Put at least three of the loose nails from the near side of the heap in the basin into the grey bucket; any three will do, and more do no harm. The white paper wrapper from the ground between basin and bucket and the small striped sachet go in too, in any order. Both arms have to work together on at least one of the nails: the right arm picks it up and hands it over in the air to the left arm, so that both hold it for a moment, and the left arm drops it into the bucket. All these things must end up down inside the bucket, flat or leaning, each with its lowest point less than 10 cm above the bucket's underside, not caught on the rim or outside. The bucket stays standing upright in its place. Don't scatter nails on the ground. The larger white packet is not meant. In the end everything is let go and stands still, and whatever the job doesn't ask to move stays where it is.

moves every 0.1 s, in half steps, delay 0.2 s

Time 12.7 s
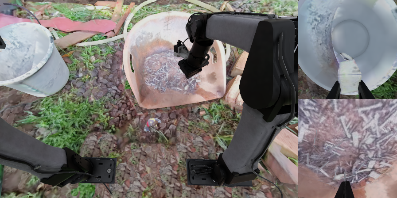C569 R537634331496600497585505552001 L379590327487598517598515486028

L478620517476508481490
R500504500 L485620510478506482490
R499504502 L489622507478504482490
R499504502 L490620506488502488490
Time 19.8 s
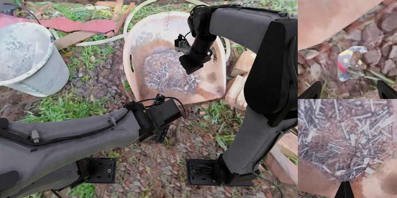C569 R537632332495600499585505552001 L496641278508598519592500460085

L506494501
L504494500
L504494500
L504494500
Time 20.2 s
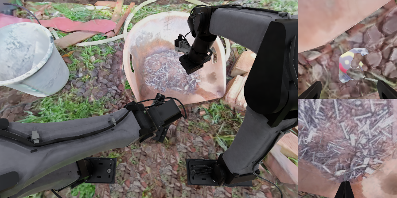C569 R537632332495600499585505552001 L496641278508598520592501460085

L504494500
L504494500
L504496500
L504496500
L504496500
L504496500
L503496499
L500498500
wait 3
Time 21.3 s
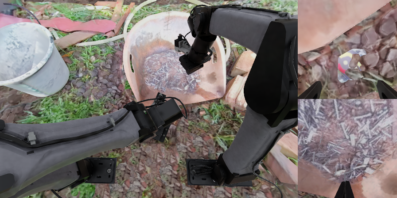C569 R537632332495600499585505552001 L497640278509597520592500460085

L503518502498500496495
L509532505497500494495
L510542506495502492500
L506548501493502496500
L497552498493502500500
L493546496493502500500
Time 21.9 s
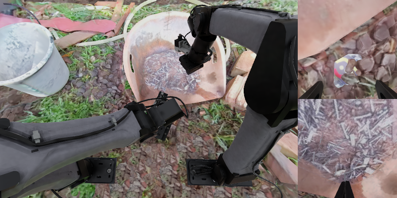C569 R537632332495600499585505552001 L499642280513597522592497460081

L491546495495502501500
L489546496494502503500
L489546496492502505500
L489546496492502505500
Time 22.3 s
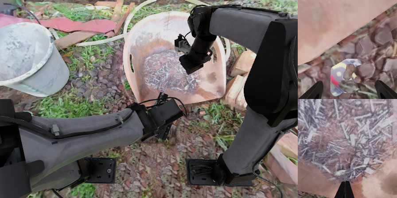C569 R537632332495600499585505552001 L500645280514597522592496460081

L487540495494502503500
L487534495494502503500
L483528493494502503500
L482528492492502505500
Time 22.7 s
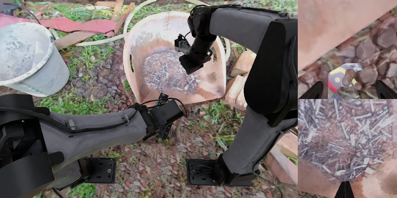C569 R537632332495600499585505552001 L501647281514596522592496460081

L481528489492502505500
L481528489492502505500
L483524490492502505500
L491514495
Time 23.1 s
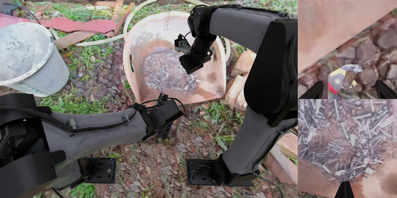C569 R537632332495600499585505552001 L500649280513597521592496460081

L499506497
L501504498
hold
L499504497
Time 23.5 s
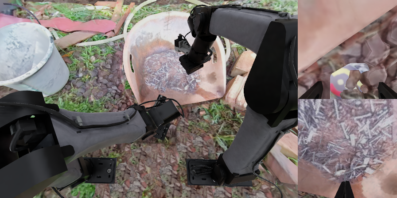C569 R537632332495600499585505552001 L499650280513597519591496459081

L499504497
hold
L499504497
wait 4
L499508497
L499512497
L499512497
L498512496
L495512492
L495512492
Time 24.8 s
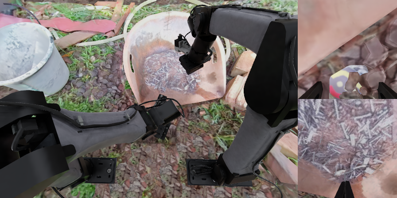C569 R537632332495600499585505552001 L500650281513597521591496459081

L495512492
L495512492
L495512492
L495512492
L495512492
L495512492
L495512492
L495512492
L495512492
L495512492496500502460
L495512492496500502460
L497512489495500501460
L496512486495502501460
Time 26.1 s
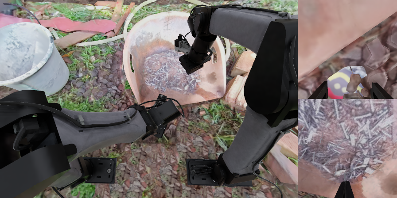C569 R537632332495600499585505552001 L499650282513597522591497460053

L496512484492502502460
L496512484492502502460
L496514484492502502460
L496514484492502502490
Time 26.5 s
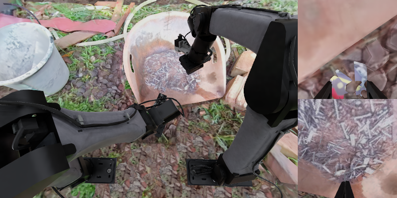C569 R537632332495600499585505552001 L500650282513597522591497460051

L496514484492502502490
L493492480492502502490
L489472475492502502490
L484436468492502502490
L476408462492500505470
L471420467493500508487
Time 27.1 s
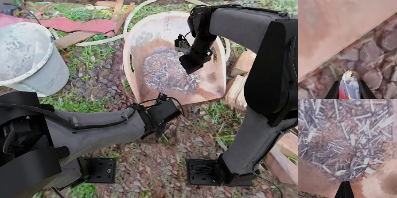C569 R537632332495600499585505552001 L500647281516596522591494459013

L486438480498498503489
L491466488500498504489
L493476489500498504489
L499474495
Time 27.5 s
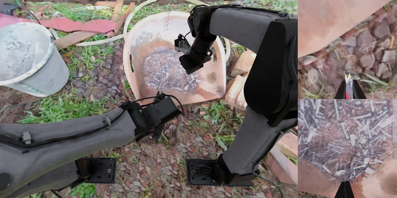C569 R537632332495600499585505552001 L497640278514597519591495459011

L502474497
L504474500
L505480503
L502490504
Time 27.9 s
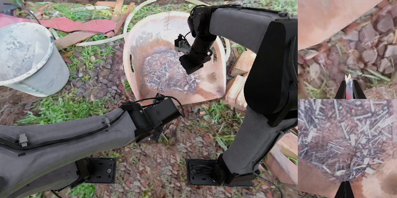C569 R537632332495600499585505552001 L497639277513598518591496459011

hold
hold
hold
hold
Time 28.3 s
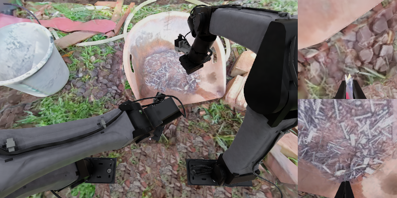C569 R537632332495600499585505552001 L497637277513597518591495459011

L502498504
L501500503
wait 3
L489476507500496500490
L478452510497494501490
L458408519495488501490
L440378523491482504490
L421368520486482508490
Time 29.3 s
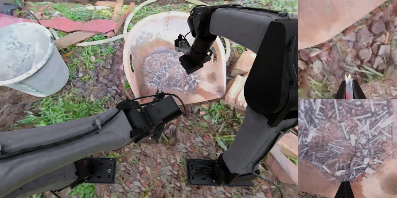C569 R537632332495600499585505552001 L496627280515597521593494464011

L407372508481484512490
L389390504476488514490
L375404503473488514490
L363422507476490514490
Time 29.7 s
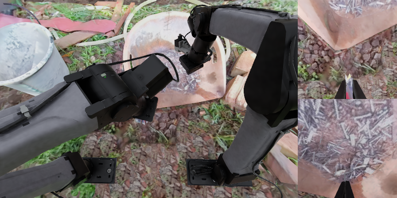C569 R537632332495600499585505552001 L484604289511597523597494478011

L359434510477494512490
L359452514482496510490
L361460520488498509490
L364476526490502508490
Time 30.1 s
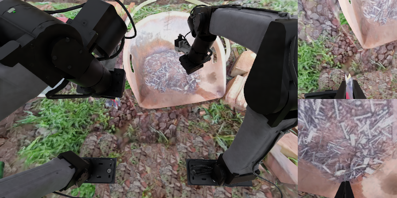C569 R537632332495600499585505552001 L463593296503598520600498491011

L368482536491504507490
L370494544494506506490
L372502552495506504490
L371504556497506501490
